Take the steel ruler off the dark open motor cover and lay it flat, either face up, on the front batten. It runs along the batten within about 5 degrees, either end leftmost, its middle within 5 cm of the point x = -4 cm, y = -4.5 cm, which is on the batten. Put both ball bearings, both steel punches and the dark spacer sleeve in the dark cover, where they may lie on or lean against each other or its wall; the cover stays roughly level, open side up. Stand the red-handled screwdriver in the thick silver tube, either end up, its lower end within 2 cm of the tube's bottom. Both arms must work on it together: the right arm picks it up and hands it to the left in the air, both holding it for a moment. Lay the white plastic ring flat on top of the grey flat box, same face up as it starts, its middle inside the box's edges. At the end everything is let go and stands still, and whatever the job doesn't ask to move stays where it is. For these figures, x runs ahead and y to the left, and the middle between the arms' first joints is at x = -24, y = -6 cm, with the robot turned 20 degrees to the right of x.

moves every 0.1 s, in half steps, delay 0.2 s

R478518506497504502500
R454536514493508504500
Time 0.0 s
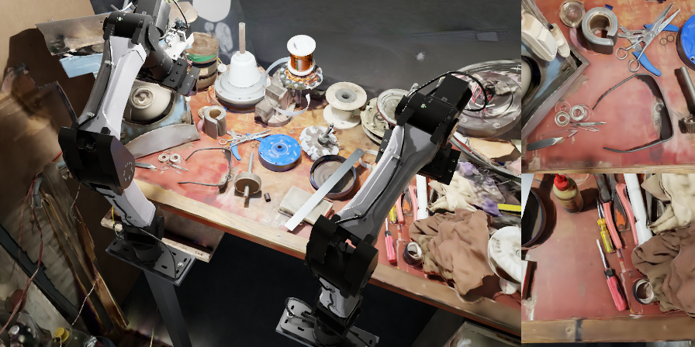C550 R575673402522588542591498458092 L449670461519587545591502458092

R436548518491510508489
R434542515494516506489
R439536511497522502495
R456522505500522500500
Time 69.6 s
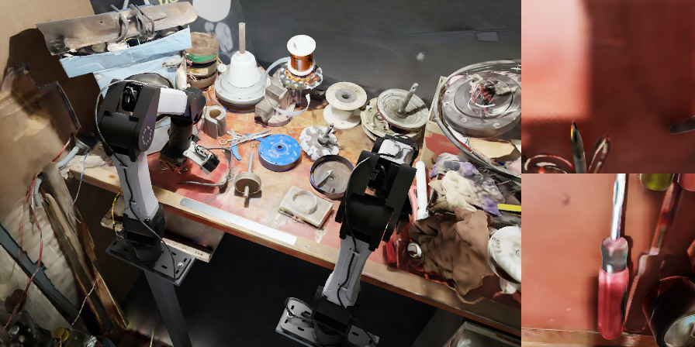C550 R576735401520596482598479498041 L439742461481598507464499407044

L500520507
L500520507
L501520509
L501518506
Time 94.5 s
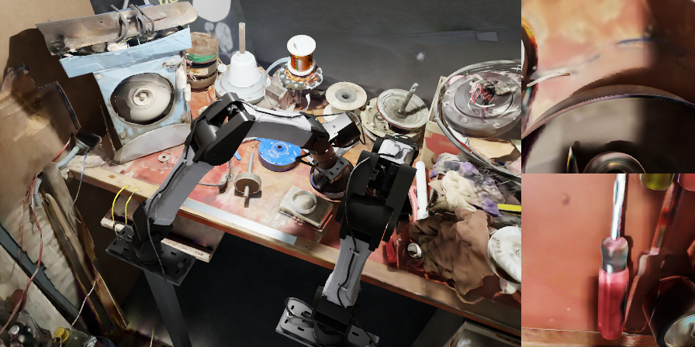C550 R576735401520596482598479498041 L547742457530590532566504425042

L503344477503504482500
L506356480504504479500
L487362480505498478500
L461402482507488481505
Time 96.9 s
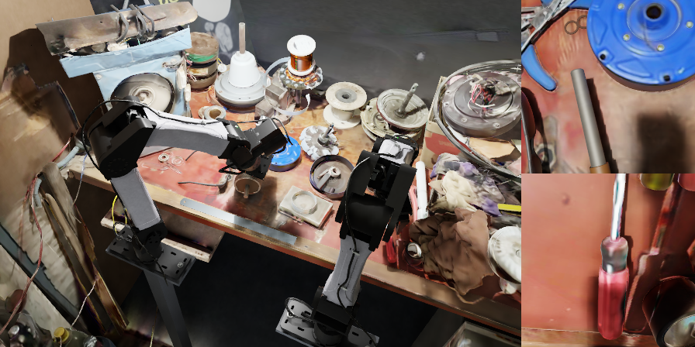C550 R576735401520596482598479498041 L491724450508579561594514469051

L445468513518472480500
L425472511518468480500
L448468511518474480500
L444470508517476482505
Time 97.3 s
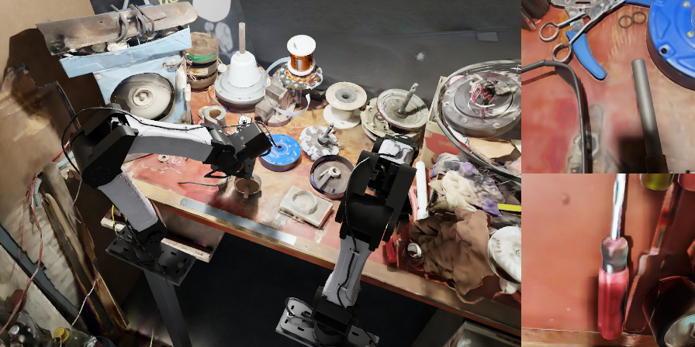C550 R576735401520596482598479498041 L480724450502575566597514482051

L436476506518474484505
L417480506518468484500
L440478506517476485500
L442478505515476486500
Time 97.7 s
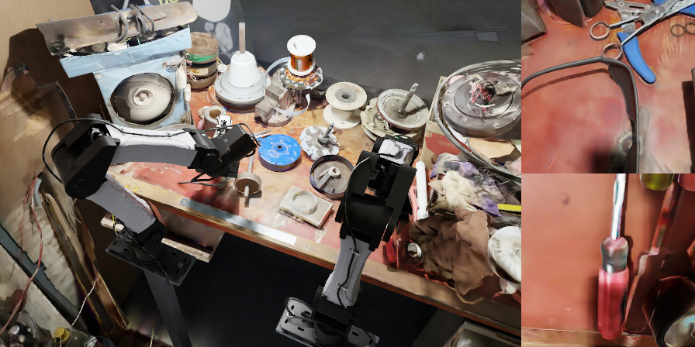C550 R576735401520596482598479498041 L469723451496571571599511495055

L434482503516474488500
L414484501516470488500
L436484502514476489500
L438484503514476489500
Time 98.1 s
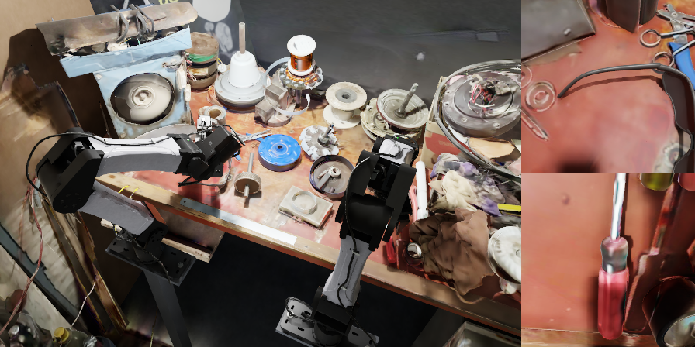C550 R576735401520596482598479498041 L456722451487566574599508510055

L434488503515474491500
L415492503517470490500
L441488503517478490500
L452496518515484491500
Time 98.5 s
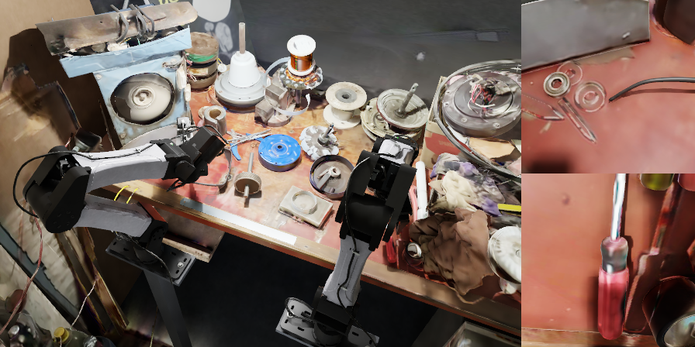C550 R576735401520596482598479498041 L444723451477564574597506525055

L454508533515488493500
L457522549514492492500
L482526563514504489500
L512504563518514487500
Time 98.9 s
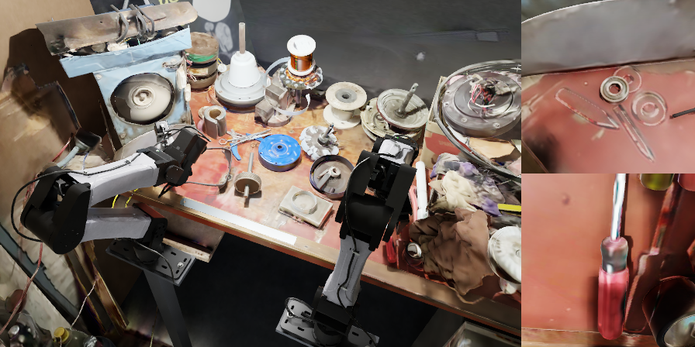C550 R576735401520596482598479498041 L433727451467562571592507537055

L525500567520516487500
L527494568522516486500
L521492565522512486500
L520488560522512486500
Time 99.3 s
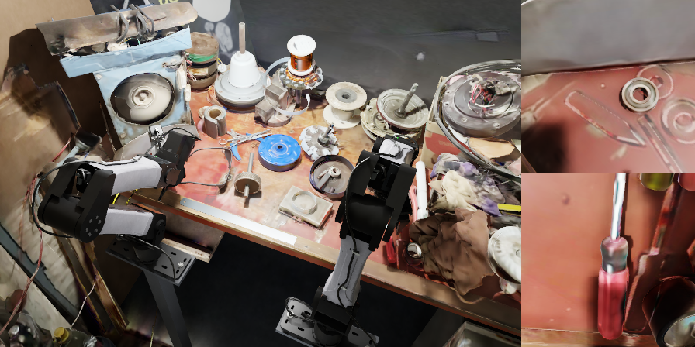C550 R576735401520596482598479498041 L428734456465564569592508539055

L522486555522512486500
L521478553523512488500
L519480547522510489500
L517480543520510490500
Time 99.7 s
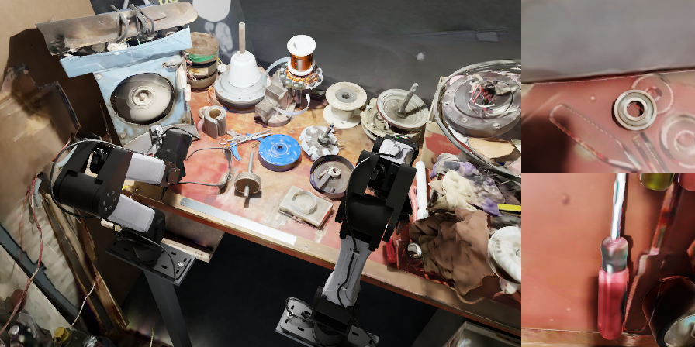C550 R576735401520596482598479498041 L427739461467564570592507538055

L518480541519508489500
L515482540519508489500
L517478539519508489500
L518476533518508491500
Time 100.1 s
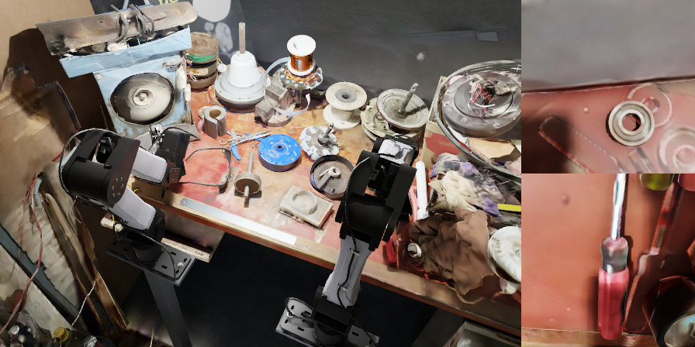C550 R576735401520596482598479498041 L427740463467563570593506537055

L520472530518510491500
L519472528518508491500
L517474525515508491500
L516474523515508491500
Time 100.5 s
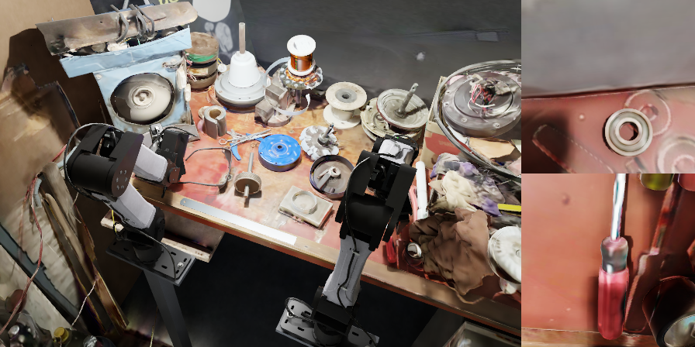C550 R576735401520596482598479498041 L427740464468562571593505537055

L516474523514508492500
L518474522515508493500
L518474522515508493500
L516474523515506493500
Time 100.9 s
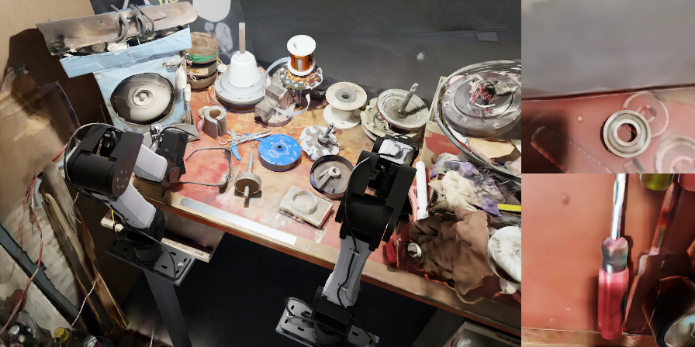C550 R576735401520596482598479498041 L427741465468563571593505537055

L518474522515506493500
L516474523515506491500
L516474523515506491500
L518474522515506493500
L518474522515506493500
L516474523515506491500
L516474523515506491500
L518474522514506492500
L518474522515506493500
L516474523516506492500
L516474523514506492500
L516474523514506492500
L518474522514506492500
L518474522514506492500
L518474522514506492500
L518474522514506492500
L517478527514506492500
L517480532515506493500
L514484534513506494500
L510490536511504495500
L509488537511504495500
L510486539511504495500
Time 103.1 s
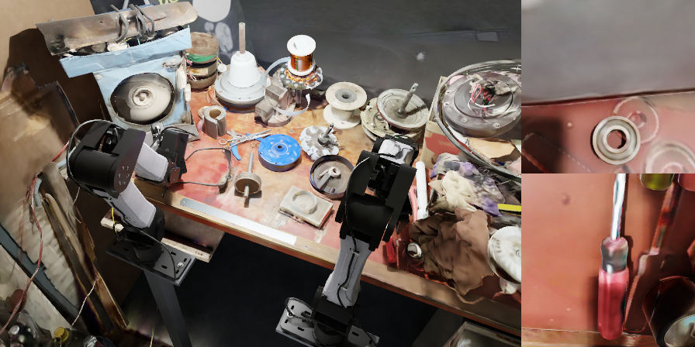C550 R576735401520596482598479498041 L428741466470562573593503535055

L509482541513504494500
L507482542514504496500
L507484542514504496500
L506486541514504496500
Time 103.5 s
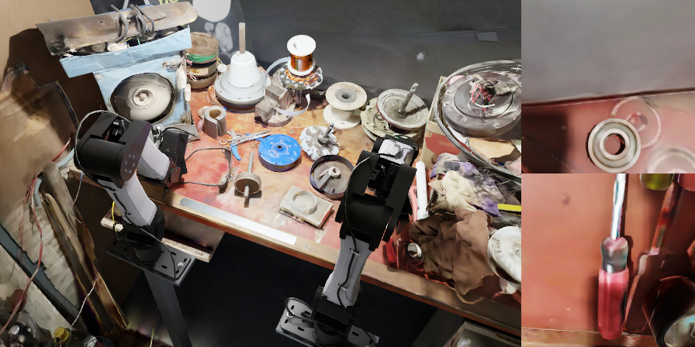C550 R576735401520596482598479498041 L428743468470563572593503535055

L508480540514504496500
L508480540514504496500
L508482540514504496500
L506484536511502495500
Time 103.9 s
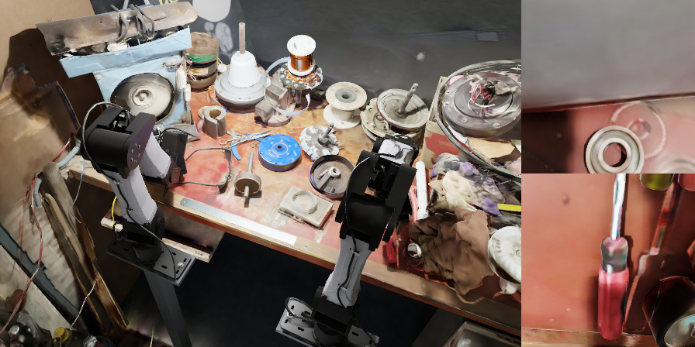C550 R576735401520596482598479498041 L427745469471562572594503535055

L506488534511502495500
L500500500500500500500
L500500500
hold
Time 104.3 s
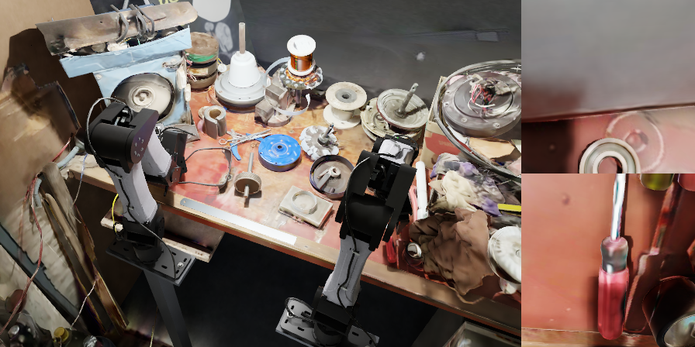C550 R576735401520596482598479498041 L427746471471562573594503535055

hold
L499500498500500500460
L499500498500500500460
L499500498500500500464
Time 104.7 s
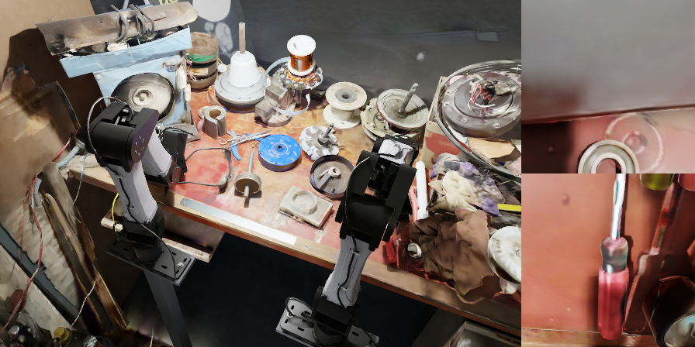C550 R576735401520596482598479498041 L427746471471562573594503535045

L500498500500500500473
L500498500500500500473
L500498500500500500473
hold
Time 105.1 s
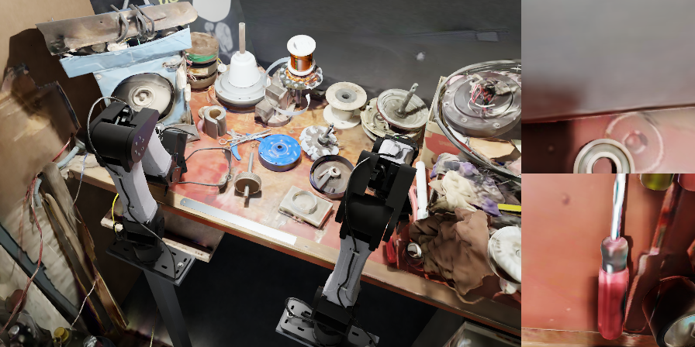C550 R576735401520596482598479498041 L427746471471562573594503535027

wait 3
R502504499
R503510498
R502516496
R504522495
R506526494
R507528496
R507526496
